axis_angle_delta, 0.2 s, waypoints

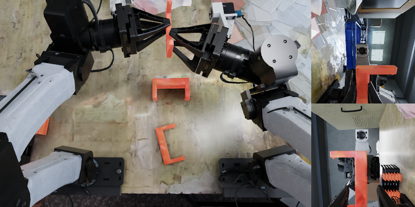R 255 -10 236, 36 93 7, -3 8 -100, 45. L 284 12 240, 19 -98 -9, 2 -9 100, 18. Camera -1 -2 708, 25 6 -97, 1 -100 -6

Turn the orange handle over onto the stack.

right position: 0.0 0.0 0.0; rotation: 0.11 0.11 0.99 0.1; gripper: 4.2
left position: 0.0 0.0 0.0; rotation: -0.54 -0.74 -0.41 0.1; gripper: 0.0
